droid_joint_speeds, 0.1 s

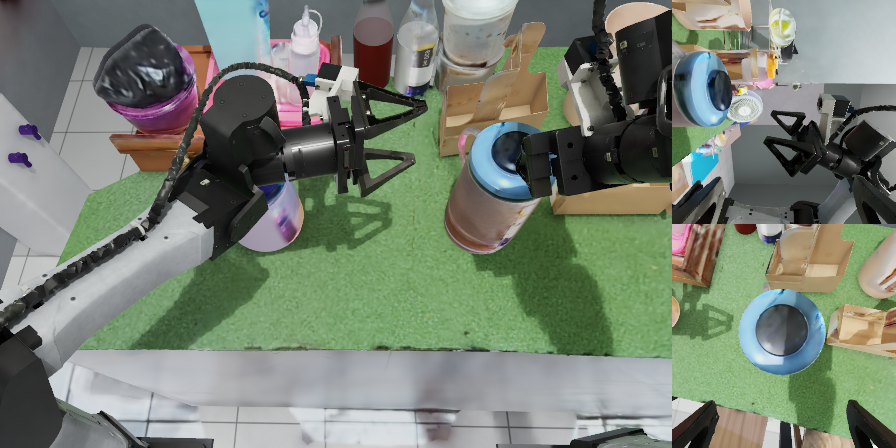R joints 13 84 100 -76 0 0, 324 -238 299, 50 11 -86, 21 -98 0, 93. L joints -34 96 72 22 44 -89, 339 -64 325, 20 -98 -3, 1 -2 100, 92. Camera 4 -4 783, 44 4 -90, 2 -100 -4

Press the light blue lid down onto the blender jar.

done
